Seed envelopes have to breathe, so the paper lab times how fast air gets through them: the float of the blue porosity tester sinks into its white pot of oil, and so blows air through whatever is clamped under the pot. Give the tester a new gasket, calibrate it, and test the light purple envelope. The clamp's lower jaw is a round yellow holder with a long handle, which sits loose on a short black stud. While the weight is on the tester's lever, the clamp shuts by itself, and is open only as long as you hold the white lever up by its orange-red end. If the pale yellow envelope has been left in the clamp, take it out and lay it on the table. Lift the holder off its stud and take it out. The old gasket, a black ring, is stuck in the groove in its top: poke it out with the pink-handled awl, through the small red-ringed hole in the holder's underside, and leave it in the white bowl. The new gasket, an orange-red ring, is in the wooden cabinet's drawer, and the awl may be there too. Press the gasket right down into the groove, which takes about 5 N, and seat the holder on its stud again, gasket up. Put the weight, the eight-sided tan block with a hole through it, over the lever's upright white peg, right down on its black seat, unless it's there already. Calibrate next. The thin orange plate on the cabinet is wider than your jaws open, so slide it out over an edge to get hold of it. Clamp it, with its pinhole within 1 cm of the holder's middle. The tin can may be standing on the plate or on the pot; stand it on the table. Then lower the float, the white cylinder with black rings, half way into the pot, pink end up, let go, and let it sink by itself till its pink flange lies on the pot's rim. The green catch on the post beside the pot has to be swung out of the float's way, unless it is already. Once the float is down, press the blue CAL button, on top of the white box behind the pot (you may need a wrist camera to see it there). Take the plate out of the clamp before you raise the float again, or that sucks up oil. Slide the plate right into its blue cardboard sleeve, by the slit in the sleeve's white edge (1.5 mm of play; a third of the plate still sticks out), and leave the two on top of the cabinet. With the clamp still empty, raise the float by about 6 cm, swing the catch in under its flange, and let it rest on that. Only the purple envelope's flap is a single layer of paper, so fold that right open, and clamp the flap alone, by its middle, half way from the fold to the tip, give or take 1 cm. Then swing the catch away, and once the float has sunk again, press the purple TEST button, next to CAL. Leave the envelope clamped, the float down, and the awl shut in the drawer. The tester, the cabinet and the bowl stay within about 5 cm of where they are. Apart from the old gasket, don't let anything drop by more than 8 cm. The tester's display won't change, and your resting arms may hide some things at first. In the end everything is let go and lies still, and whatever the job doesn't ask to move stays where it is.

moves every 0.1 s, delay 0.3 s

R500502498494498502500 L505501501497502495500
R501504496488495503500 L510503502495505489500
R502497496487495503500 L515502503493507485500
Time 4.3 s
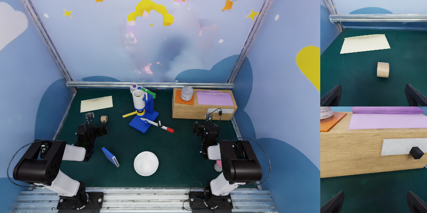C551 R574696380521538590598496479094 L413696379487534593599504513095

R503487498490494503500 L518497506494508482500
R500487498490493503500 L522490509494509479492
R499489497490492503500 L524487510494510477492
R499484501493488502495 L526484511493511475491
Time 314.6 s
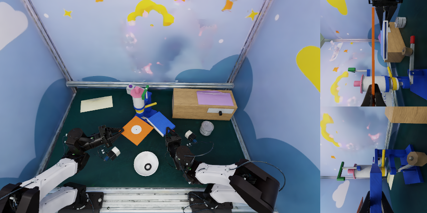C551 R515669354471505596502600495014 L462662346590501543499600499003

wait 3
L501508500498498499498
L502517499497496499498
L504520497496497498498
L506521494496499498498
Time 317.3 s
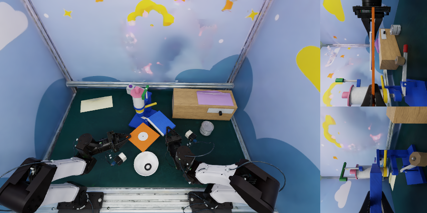C551 R515668354471503596500600496014 L470672344593501537500600498003

hold
hold
hold
hold
hold
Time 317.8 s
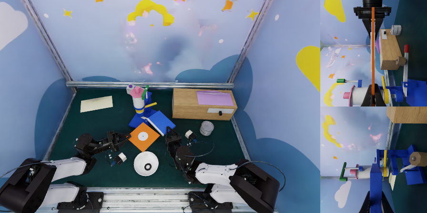C551 R515668354471503596500600496014 L470671343593500537500600499003

hold
hold
hold
R498500499
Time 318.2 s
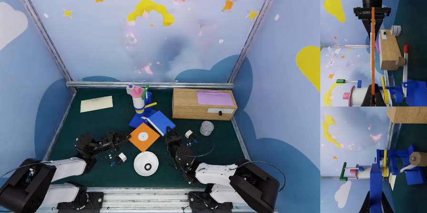C551 R515668354471503596500600496014 L470671343593500536500600498003

R496500497499498500490 L500499500
R497500498 L500498500
R498501498 L500498500
R497503498
R497504498
R497503498
R497503498
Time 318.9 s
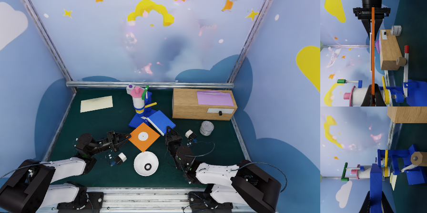C551 R515667354471503596499600497014 L470671343593500536500600499003

R498503499
R499502500
hold
hold
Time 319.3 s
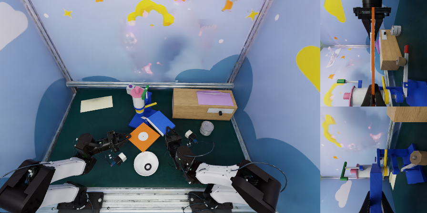C551 R515668353471504596499600496014 L470671343593500536500600499003

L500499500
hold
L500498500
L500498500
L500497500
L500498500
hold
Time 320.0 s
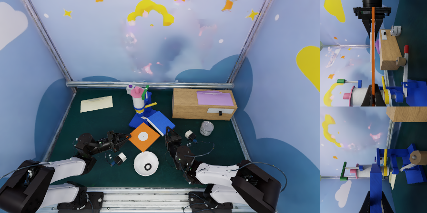C551 R515668353471504596499600496014 L470671343593501536500600498003

hold
hold
hold
hold
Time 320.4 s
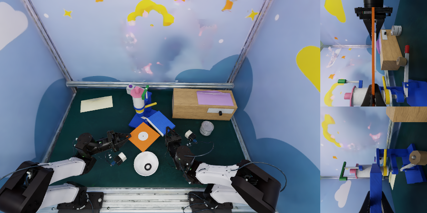C551 R515668353471504596500600496014 L470670343593500536500600498003

R498500498
R497500497500499500490
R495500496501498500490
R494500495
R494499495501498500490
R495497495
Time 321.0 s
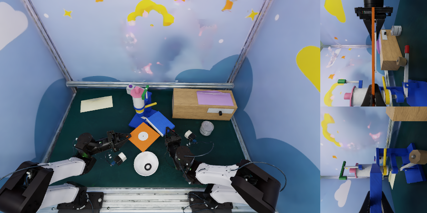C551 R514668353470504595500600495014 L470670343593501536500600498003

R497496496
R497496497
R497496497
R497496497
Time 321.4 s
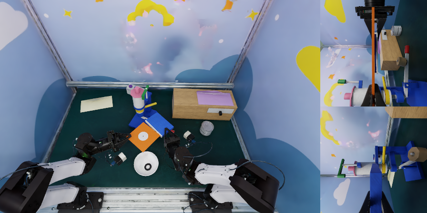C551 R513669352469505595501600495014 L470670343593501536500600498003

R497496497
R497496497
R497496498
R497497498
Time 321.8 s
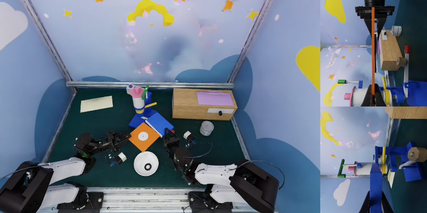C551 R513669352470505595501600495014 L470670343593500536500600498003

R497497498
R498498498
R498499499
R498499499
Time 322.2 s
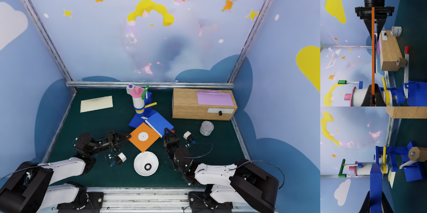C551 R513669352470504595500600495014 L470670343594500535500600499003

R498499499
R498500499
R498500499
hold
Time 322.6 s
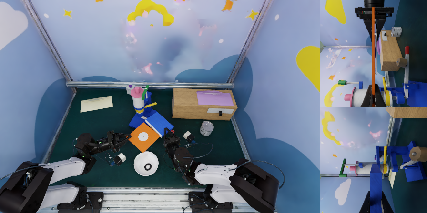C551 R513668352470504595500600496014 L470670343594500535500600499003

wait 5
R500500500
R501501501 L499501501
L499502501
L499502501
L499502501
L499503501
L499503501
L499503501
L499504500
L500503500
L500503500
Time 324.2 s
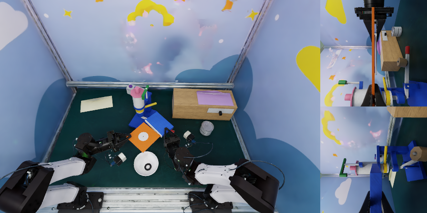C551 R513668352469504595500600496014 L470670343594500535500600499003

L499503500
L499503500
L499502500
hold
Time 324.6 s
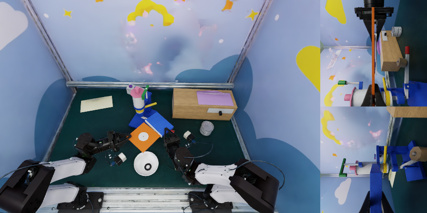C551 R513668352469504595500600496014 L470670343594500535500600499003

hold
hold
hold
R504501502499503499490 L501501497
R506501503499504500490 L502501495
